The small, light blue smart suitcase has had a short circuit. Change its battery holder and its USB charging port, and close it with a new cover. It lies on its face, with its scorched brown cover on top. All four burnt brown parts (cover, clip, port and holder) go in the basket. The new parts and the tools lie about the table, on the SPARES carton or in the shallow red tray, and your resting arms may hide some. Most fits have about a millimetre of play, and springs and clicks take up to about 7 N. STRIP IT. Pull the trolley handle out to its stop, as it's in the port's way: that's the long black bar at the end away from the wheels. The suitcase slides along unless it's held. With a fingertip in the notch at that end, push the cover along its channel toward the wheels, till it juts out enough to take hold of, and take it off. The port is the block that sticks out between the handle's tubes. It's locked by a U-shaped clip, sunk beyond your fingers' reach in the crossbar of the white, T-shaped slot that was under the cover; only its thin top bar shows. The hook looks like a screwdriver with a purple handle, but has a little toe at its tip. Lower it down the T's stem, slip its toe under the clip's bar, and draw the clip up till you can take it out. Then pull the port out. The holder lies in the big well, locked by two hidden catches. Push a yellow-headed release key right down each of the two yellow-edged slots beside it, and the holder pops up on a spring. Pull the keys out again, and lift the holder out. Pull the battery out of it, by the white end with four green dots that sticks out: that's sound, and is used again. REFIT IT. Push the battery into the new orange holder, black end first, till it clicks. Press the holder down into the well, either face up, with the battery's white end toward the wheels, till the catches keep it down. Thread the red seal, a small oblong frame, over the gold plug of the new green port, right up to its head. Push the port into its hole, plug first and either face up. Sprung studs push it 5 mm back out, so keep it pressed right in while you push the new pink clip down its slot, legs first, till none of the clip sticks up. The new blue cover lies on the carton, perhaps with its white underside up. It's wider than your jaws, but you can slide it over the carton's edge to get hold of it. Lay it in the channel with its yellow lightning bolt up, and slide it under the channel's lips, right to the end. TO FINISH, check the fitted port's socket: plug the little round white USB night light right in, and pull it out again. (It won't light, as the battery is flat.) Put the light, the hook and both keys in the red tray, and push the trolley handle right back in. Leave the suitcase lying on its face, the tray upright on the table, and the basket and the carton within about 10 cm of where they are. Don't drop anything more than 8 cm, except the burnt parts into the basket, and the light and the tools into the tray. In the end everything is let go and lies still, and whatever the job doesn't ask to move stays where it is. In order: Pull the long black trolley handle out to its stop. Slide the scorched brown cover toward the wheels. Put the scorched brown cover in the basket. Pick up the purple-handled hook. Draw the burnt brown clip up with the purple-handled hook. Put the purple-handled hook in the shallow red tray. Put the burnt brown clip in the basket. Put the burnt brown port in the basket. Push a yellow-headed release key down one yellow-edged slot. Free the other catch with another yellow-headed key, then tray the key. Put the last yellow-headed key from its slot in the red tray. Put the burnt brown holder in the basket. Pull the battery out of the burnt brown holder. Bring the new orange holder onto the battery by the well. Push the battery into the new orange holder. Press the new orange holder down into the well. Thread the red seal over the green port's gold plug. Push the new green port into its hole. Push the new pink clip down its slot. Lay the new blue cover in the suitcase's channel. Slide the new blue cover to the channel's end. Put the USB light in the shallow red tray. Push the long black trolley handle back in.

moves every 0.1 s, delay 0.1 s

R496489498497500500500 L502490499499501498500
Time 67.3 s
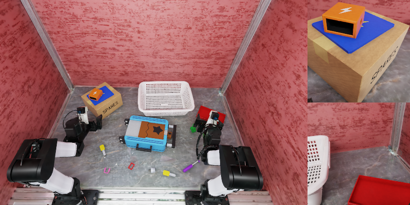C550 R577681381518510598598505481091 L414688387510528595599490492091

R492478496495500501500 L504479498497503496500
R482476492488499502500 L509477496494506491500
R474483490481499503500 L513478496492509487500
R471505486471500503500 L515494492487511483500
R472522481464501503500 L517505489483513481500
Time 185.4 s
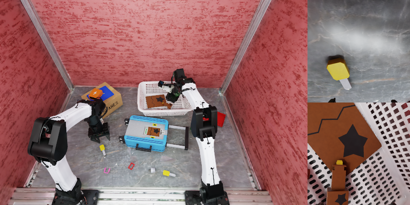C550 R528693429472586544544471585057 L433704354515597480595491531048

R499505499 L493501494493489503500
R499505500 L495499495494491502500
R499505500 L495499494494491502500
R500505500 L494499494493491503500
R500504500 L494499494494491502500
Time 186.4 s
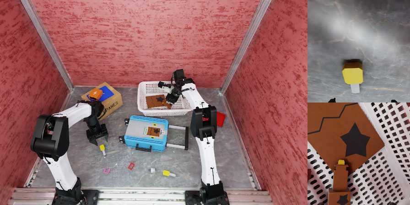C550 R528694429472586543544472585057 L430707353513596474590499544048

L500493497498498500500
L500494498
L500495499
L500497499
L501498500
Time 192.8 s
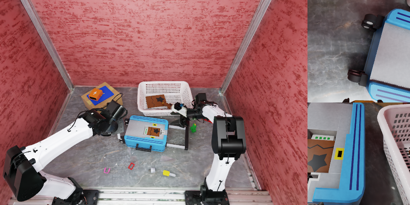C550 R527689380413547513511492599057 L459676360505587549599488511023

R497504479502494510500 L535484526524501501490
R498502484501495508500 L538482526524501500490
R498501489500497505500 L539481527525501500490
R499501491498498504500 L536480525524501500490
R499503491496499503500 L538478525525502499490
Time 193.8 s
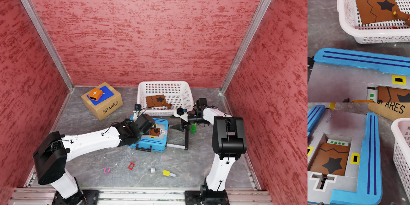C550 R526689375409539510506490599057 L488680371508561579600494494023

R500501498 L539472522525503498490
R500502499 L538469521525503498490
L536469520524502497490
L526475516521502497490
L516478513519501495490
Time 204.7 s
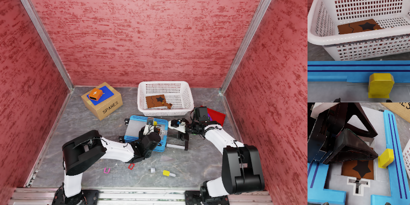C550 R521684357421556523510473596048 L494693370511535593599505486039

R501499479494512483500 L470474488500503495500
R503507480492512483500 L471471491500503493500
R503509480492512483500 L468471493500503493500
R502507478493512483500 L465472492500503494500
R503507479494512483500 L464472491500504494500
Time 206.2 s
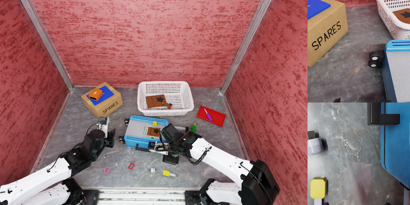C550 R517697329476596515519489598048 L443676357515546588598501483039

R499503495496508487500 L468487486498509500500
R499502494495507485500 L469486485498509500500
R499502493495506485500 L474485486498510499500
R501502493495506486500 L481480488500511499500
R502499496498505490500 L495476493504512498500
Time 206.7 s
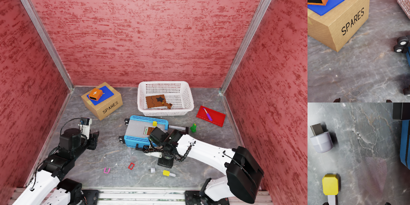C550 R515700325495600506523495597048 L424676352513553584599501484039

R503499495497504489500 L500475495506512498500
R501500494496503488500 L500475496507511498500
R500501494496503487500 L496472498508509498500
R501500495497503490500 L498470501510508499500
R503499494497503490500 L505471502510508499500
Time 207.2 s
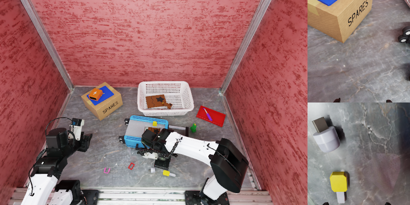C550 R515703323509600499525499597048 L419676349517557580598499480039

R502498494497502489500 L509473504510507500500
R501500494497502488500 L507473505511506500500
R502500494497501489500 L505473506511504500500
R504499493498502488500 L504474506511504500500
R504499493498502488500 L503476506510502500500
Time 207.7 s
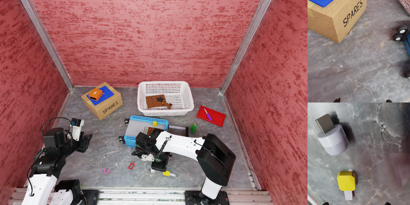C550 R515705320521598493527501596048 L421674349522556580597498475039

R503497495499501490500 L502481506509501500500
R504496497499501493500 L500488505506500500500
R505494500500500496500 L500494503
R504494500 L500498501
R503494501
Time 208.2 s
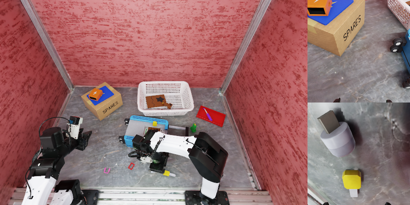C550 R515706319527596490528502596048 L421669350523549584596501474039

R503494501
R502495501
R502497501 L500502500
R502499500
L500502500
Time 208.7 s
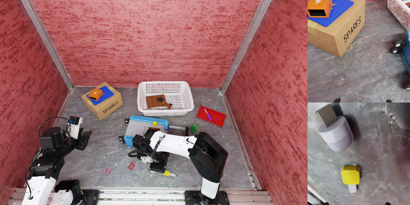C550 R516704319529595491528501596048 L421668350523549584596501474039

L499502500
L499502500
L499502500
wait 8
R500510497
R501519494
R502523492
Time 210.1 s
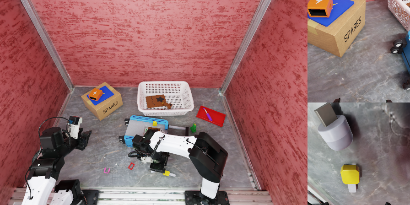C550 R516706318530595491527501596048 L421668350522549584597501474039

R501524495
R499522498
R499520499
R500519498
R500517498
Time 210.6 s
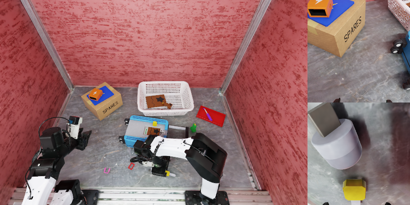C550 R517712316529595492527500596048 L421669350522549584597501474039

R500513499
R500513499
R501513499
R503515498
R503512498
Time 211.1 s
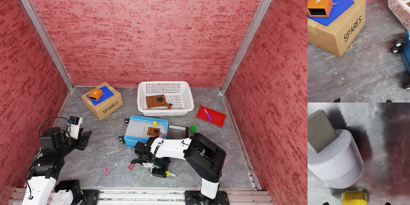C550 R518715316529595492527500596048 L421669350522549584597500474039

R501509499
R500507499
R500507499
R501506499
R501506498
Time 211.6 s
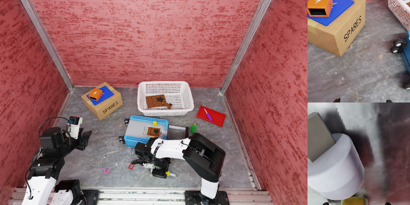C550 R518716316529596492527500596048 L421669350522549584597500474039

R502505498
R501503499
hold
hold
R501502500500500500464
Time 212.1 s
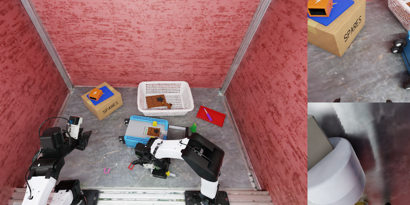C550 R518717316529595492527500596048 L421669350522549584597500474039

R501502500500500500464
R500502500500500500480
R500501501500500500490
R500501501500500500490
R500501501501500500490
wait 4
R500491501 L510503500498505499500
R500480501501501501490 L519505501497510498500
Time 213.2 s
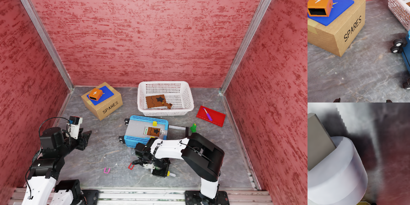C550 R518717316529595491528500596023 L421669350523550584596500474039

R498470505507506504490 L532509502496516496500
R495461510512510508490 L540509502496520494500
R492457514517513512490 L546507502497523493500
R493458517519514512490 L548506502497524493500
R494462518520515512490 L549505502498524492500
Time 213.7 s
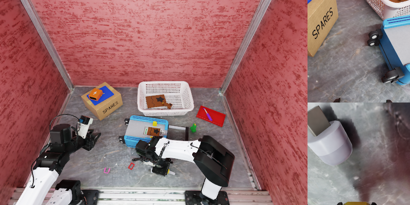C550 R516708318519598500538492592023 L435675351543556571588492453039

R495465518520516511490 L549504502498524492500
R494467518520516512490 L548502502499525492500
R493468518521516512490 L548501502499525492500
R492469519522516513490 L549498503500525491500
R492469520523517514490 L550493504501526490500
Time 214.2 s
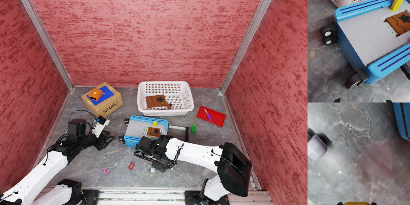C550 R514698323508598519555480581023 L452684351565559548570478432039

R493469521523517514490 L550490505502526490500
R492468522523518515490 L550489505502526489500
R491467523523518515490 L548490504502525489500
R491467523524518516490 L546491503502524489500
R492467523524518516490 L538490502502520491500
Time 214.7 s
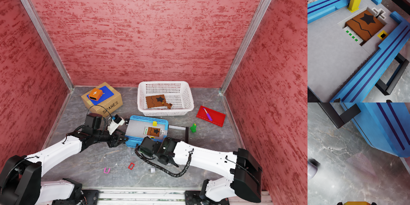C550 R513690328502592539572472563023 L469688353580555524546468417039

R491466524525518517490 L532489501503518492500
R491467526525518517490 L521487500503512493500
R491467526526518517490 L513487499503508494500
R491468527526518517490 L507488498502506496500
R491468527526518518490 L506490499502505497500
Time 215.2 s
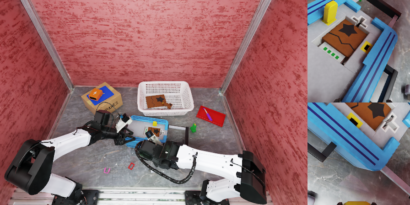C550 R510684334499581559585470542023 L476688353585551514535466413039

R490469529526518519490 L505490499502504497500
R490471529526518519490 L505492499501504497500
R488474530526518519490 L504494498501503498500
R487478531526518518490 L503496499
R488480530525517517490 L501498499
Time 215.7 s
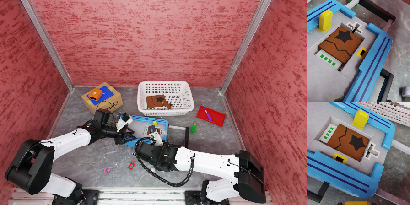C550 R507680342501564577595477519023 L477685353587548513531468411039

R489480528524516517490
R490479526523515516490
R491479524522515516490
R492480524521514515490
R493482524521515515490
